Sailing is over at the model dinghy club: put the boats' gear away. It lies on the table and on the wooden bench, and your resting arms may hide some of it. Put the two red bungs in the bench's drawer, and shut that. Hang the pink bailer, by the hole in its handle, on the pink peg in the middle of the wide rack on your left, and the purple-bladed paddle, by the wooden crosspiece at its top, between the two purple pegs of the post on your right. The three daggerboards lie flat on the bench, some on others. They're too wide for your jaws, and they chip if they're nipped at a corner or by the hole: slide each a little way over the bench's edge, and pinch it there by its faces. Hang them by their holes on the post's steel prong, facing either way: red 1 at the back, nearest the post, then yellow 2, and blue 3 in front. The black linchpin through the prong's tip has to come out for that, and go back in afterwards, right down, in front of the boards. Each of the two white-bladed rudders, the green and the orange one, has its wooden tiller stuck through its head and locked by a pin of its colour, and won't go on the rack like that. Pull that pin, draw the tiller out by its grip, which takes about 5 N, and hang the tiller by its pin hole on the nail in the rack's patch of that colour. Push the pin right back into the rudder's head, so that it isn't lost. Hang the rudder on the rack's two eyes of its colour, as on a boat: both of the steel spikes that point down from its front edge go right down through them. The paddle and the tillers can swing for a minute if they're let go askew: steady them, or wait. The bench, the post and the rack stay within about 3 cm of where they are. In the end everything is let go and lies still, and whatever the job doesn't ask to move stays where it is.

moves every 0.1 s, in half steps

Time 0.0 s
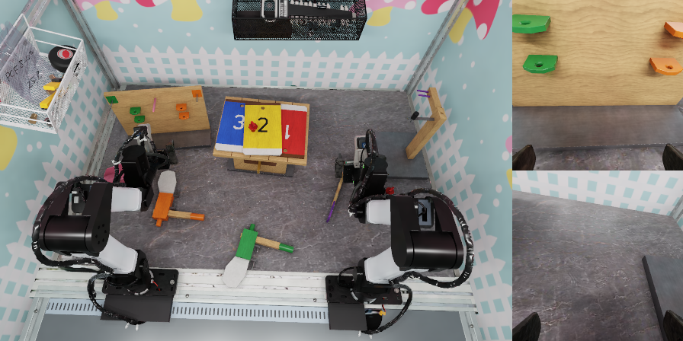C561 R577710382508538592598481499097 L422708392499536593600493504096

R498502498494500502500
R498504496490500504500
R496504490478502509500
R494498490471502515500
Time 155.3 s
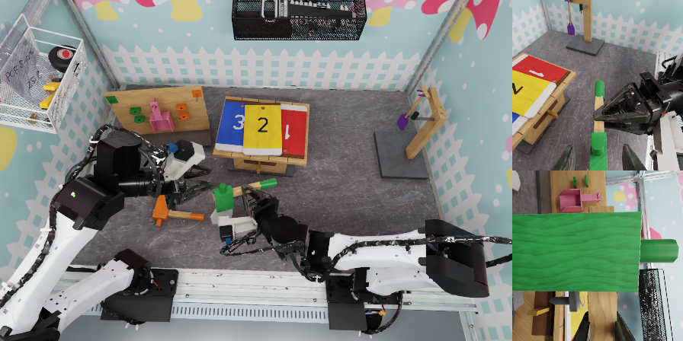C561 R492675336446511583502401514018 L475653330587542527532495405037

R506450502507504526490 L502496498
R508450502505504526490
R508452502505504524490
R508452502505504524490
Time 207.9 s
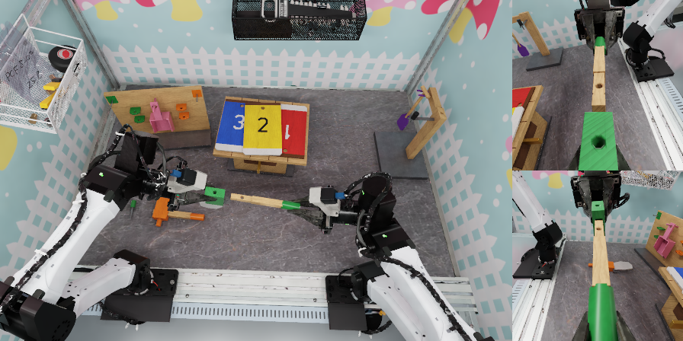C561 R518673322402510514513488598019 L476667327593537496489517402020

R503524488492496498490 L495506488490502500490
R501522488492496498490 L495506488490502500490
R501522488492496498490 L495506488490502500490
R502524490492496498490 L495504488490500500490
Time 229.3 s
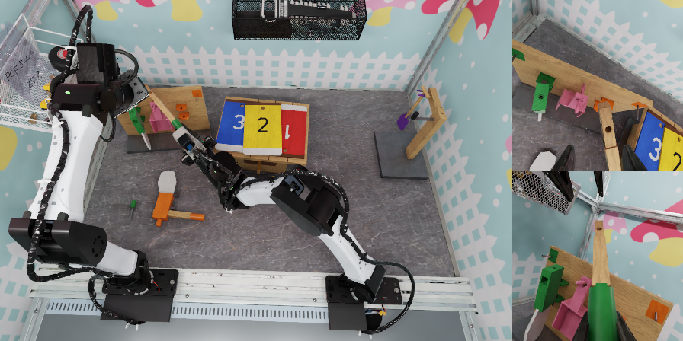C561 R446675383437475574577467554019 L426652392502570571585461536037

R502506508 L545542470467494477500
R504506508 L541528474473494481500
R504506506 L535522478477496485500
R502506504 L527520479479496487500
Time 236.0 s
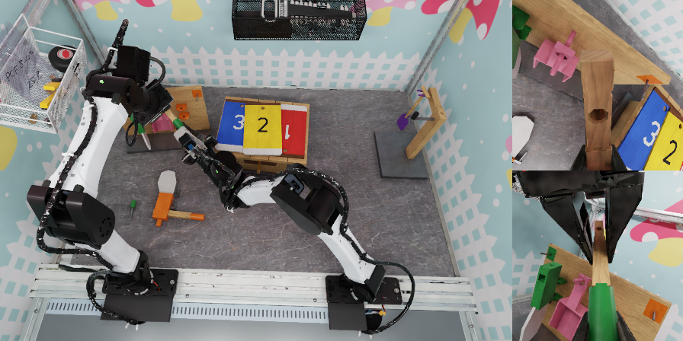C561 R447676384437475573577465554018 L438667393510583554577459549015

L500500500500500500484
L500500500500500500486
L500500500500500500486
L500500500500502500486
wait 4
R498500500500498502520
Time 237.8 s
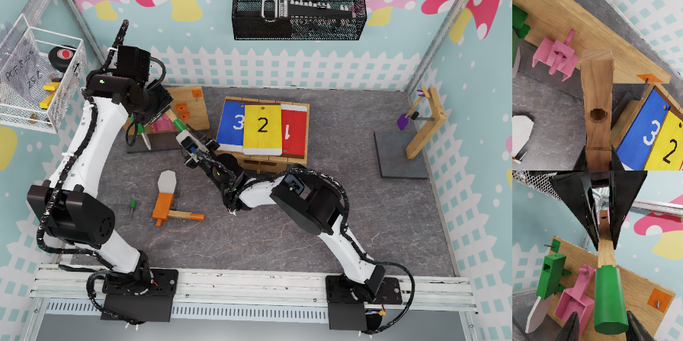C561 R448681383435479573575465556037 L438667393511584554577459549014

R536492462506504500500
R536482460508504504500
R526476465510504506500 L498484492
R517478473510504506500 L497470486504500502490
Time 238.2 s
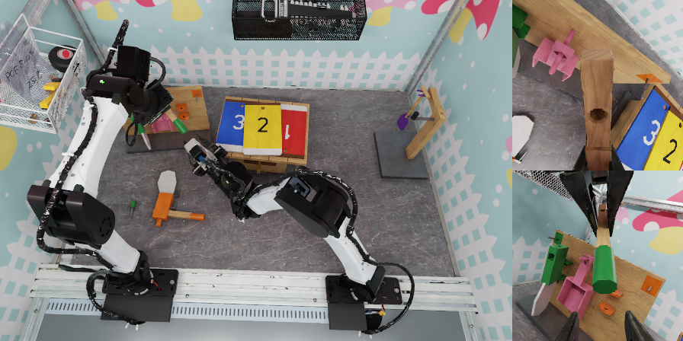C561 R453682378435479573575465556037 L438667393511584554577459549014

R509480484508504504500 L493444470510502502490
R508480492506504504500 L486420459514504503490
R506482494506504502500 L484410455516504503490
R504482494506504502500 L470418449526506507490
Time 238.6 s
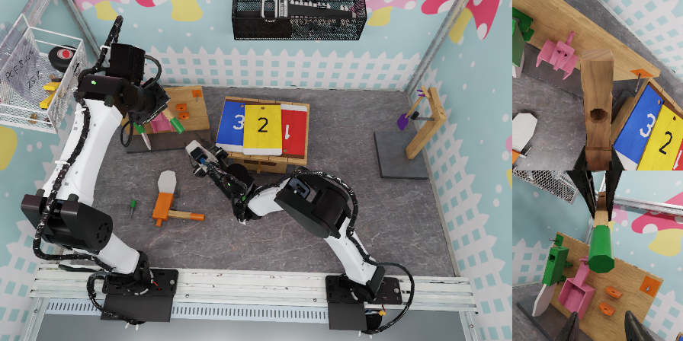C561 R454682377435478573575465556037 L438661390511581557579458545014

R504484494506504502500 L454444446532508509490
R504484494506504502500 L438488451537510512490
R504484494506504502500 L433512469543512516490
R504486494504504500500 L448512490543512514490
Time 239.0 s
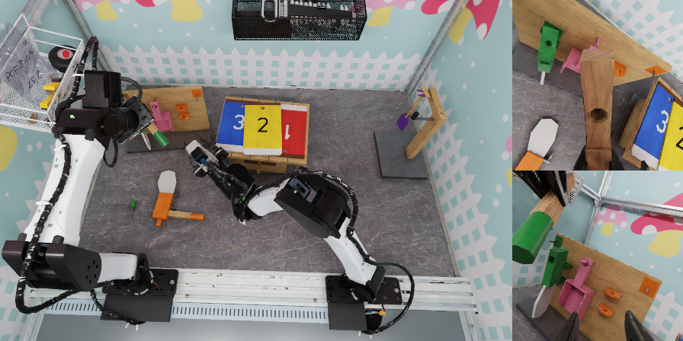C561 R454681377435477573575465556037 L427664379508575566582458538014

R504486494 L452508502547514518490
R504488494 L450502508551516522490
R502488496 L456494506547514520490
R502490496 L454492504549514526490
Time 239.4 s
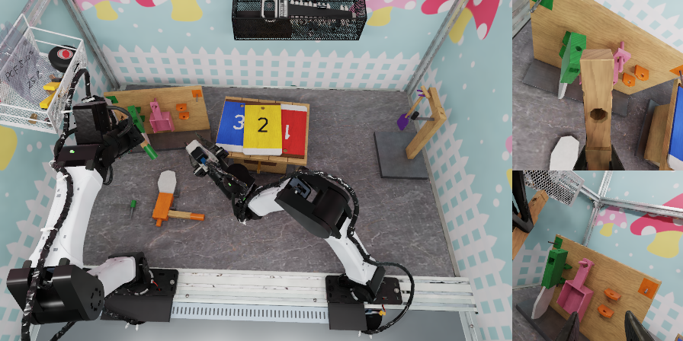C561 R454681377436477573575465556037 L419673377505565575587460529014

R502492496 L452492506553514530490
R502492496 L462490504545512526490
R502492496 L456490502545510532490
R502492496 L454486506550512538490
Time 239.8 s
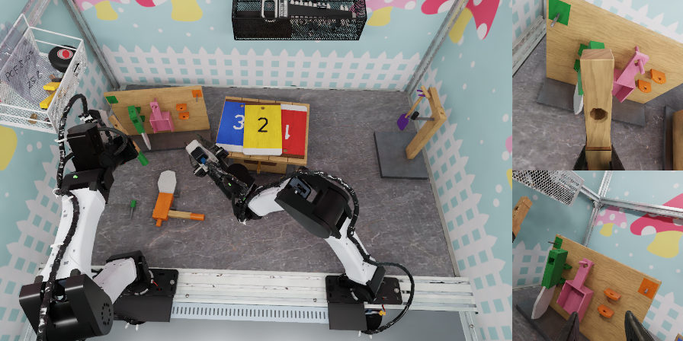C561 R454681377436477573576465555037 L411680375501554584592467520014

R502492496 L462484504543508530490
R502492496 L460486502542508536490
R502492496 L456482502548510542490
R502494498 L446494500548508548490
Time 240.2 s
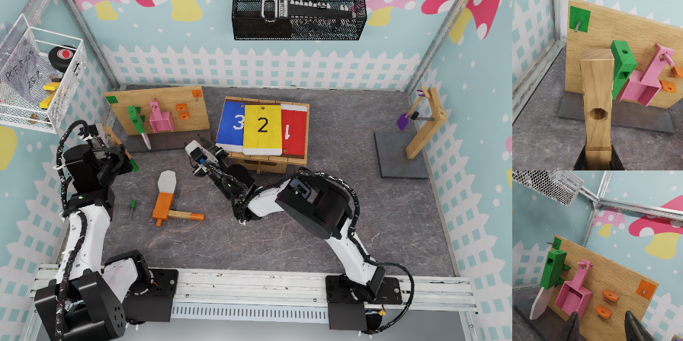C561 R454680376436476573576464554037 L403688373495543590597479515014

L446500502546506550490
L458484538542508546490
L465478566540508540490
L475460563535506530490
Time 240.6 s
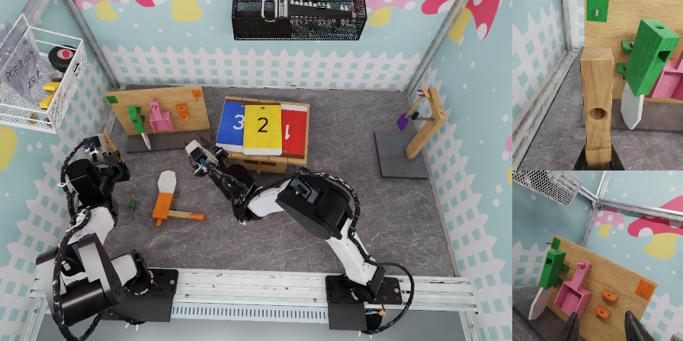C561 R454680376437476574576464554037 L396698377491535593599493512014

L481452569533504523490
L485444577531502519490
L484454585525502513490
L487454571521500511490
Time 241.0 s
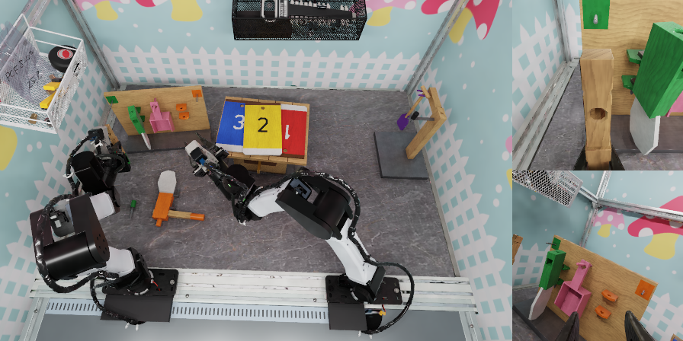C561 R454680376437476574576464554037 L394700387492530595599497510014

L487452559520498509490
L488454553520498509490
L488464551516498507490
L490468544514498505490
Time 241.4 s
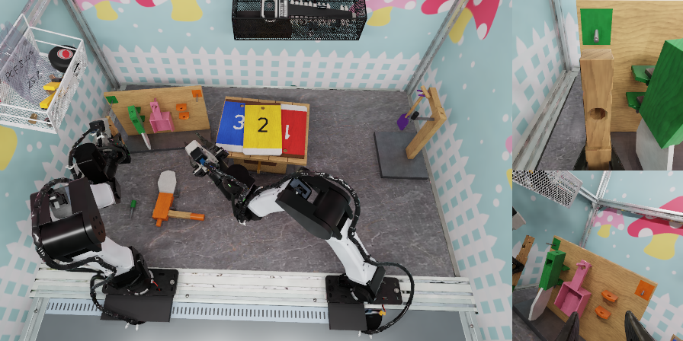C561 R454679376437476574576464554037 L393699393491527596600499510014

L492466536514498505490
L493464532514498505490
L493466530512500503490
L495466530512500503490
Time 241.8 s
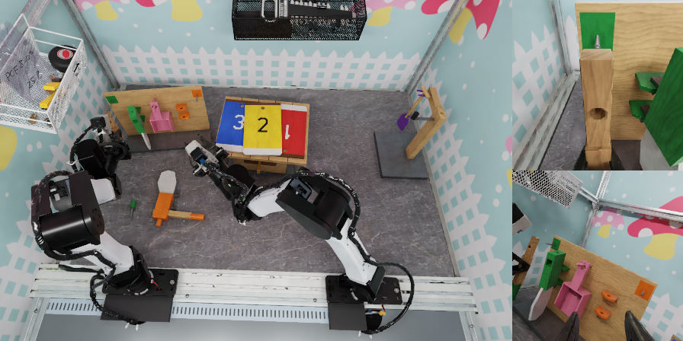C561 R454679376437476574576464554037 L393699397491525596600499510014

L495468530512500503490
L497470528510500504490
L497470526510498502490
L497468520510498502490
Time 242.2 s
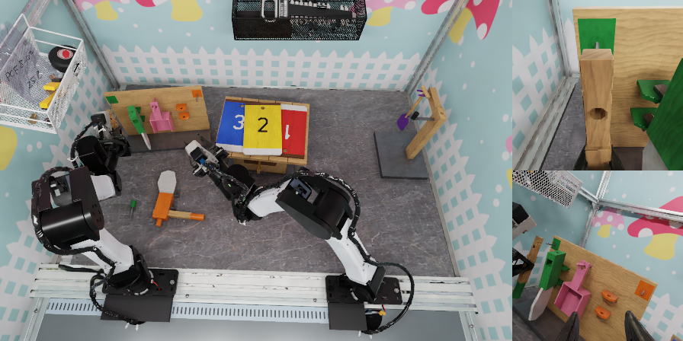C561 R454679376437476574576464554037 L393699399491525596600500509014

L497472516510498502490
L497474512508498502490
L497474512508498502490
L497472512508500502490
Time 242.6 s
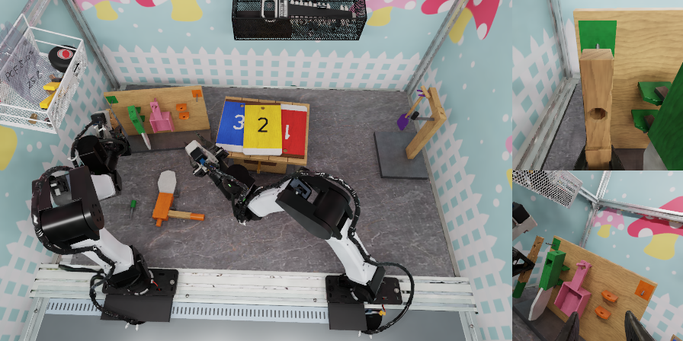C561 R454679376437476574576464554037 L392698399490525596600500510014

L497472512508500502490
L497472512508500502490
L497474512508500502490
L497474512508498502490
L497474512508498502490
L497474512508498502490
L499474512508500502490
L499474512508500502490
L498478510508500502490
L498482508506500502490
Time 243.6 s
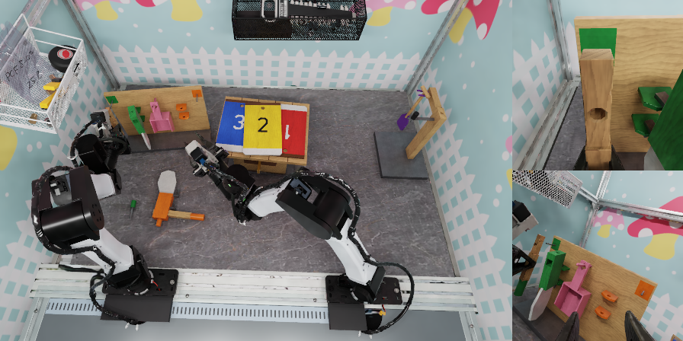C561 R454679376437476574576464554037 L392697400490524597600500510014

L498482508506500502490
L498482508506500502490
L498482508506500502490
L498482508506500502490
L498484506506500502490
L500488504
L500494502
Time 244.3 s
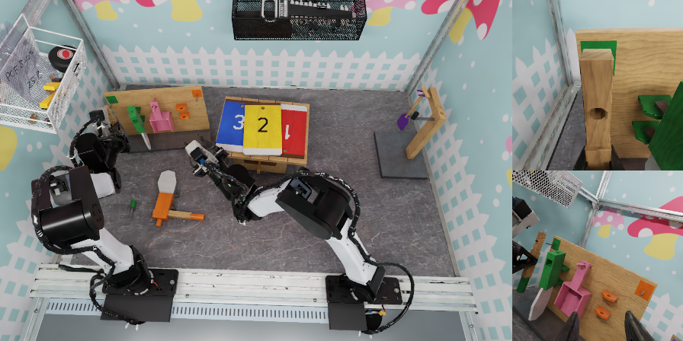C561 R454679376437476574576464554037 L392696401490521597600501510014

L500496502
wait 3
L500498504
L500498508
L500500510
L501500512
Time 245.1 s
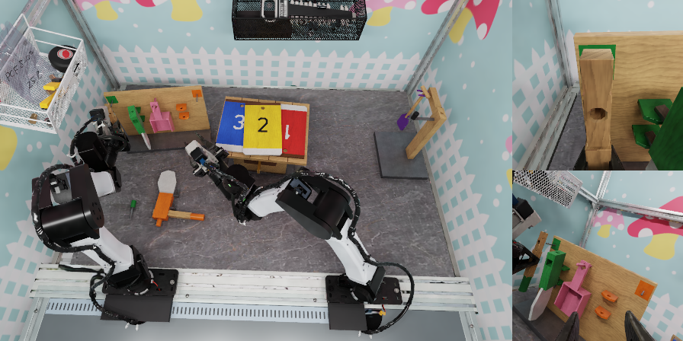C561 R454679376437476574576464554037 L392695402490521597600501510014

L499500512
L499500512
L499500512
L499502512
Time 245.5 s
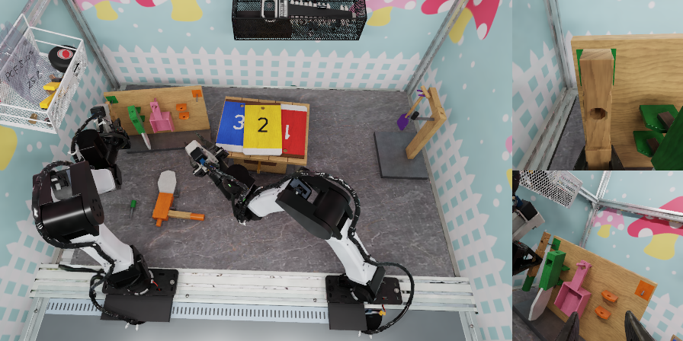C561 R454679376437476574576464554037 L392695404490521597600501509014

L499502512
L499502512
L499502514
L499502516
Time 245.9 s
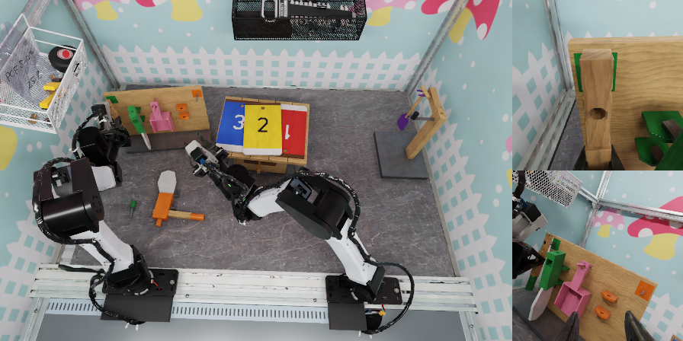C561 R454679376437476574576464554037 L392696407490521597600501510014

L497504516
L499504512
L499504512
L499504512
